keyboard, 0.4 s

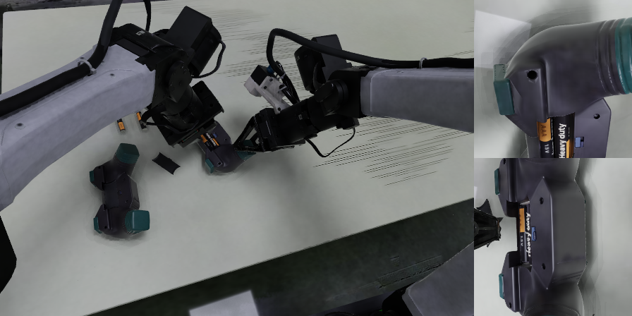R 88 502 325, -64 77 5, 69 55 47, 37. L 8 499 342, 33 91 24, 76 -41 51, 12. Camera 562, 12 86 50, 99 -14 0

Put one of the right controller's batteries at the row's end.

R> x7 L> d1 r1 s1 q1 x1
